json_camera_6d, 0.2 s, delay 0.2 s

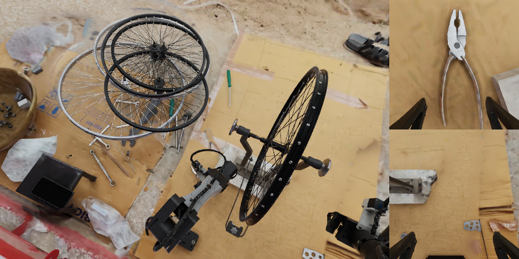R 457 286 654, 22 -3 98, 89 43 -19, 93. L 52 246 987, -16 22 96, 79 -55 26, 78. Camera 1040, 0 -41 -91
{"right": {"position": [0.457, 0.286, 0.654], "rotation": [0.410, -0.904, -0.122, 0.885, 0.427, -0.186], "gripper": 0.093}, "left": {"position": [0.052, 0.246, 0.987], "rotation": [-0.591, -0.802, 0.087, 0.790, -0.553, 0.264], "gripper": 0.078}}

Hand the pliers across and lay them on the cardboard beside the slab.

{"right": {"position": [0.457, 0.286, 0.654], "rotation": [0.410, -0.904, -0.122, 0.885, 0.427, -0.186], "gripper": 0.093}, "left": {"position": [0.054, 0.250, 1.005], "rotation": [-0.577, -0.812, 0.090, 0.801, -0.541, 0.255], "gripper": 0.077}}
